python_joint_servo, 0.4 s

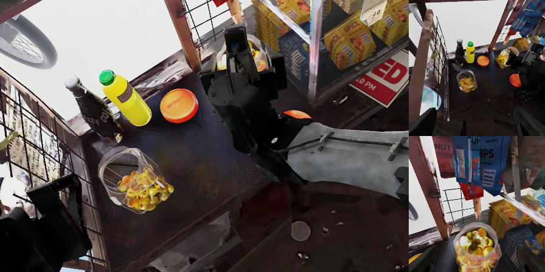R joints 36 95 50 29 45 10, 431 -65 196, 96 -18 -20, -17 -98 2, 91. L joints -17 59 111 -91 -8 -14, 175 199 425, 78 -10 -62, -4 -99 11, 92. Camera 16 -8 744, 46 7 -88, -24 -95 -21
right.servo_j([0.629, 1.666, 0.876, 0.510, 0.787, 0.174])
right.gripper.move(0.091)
left.servo_j([-0.300, 1.034, 1.941, -1.581, -0.137, -0.250])
left.gripper.move(0.092)

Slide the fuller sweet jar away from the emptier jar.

right.servo_j([0.637, 1.653, 0.867, 0.504, 0.797, 0.190])
right.gripper.move(0.092)
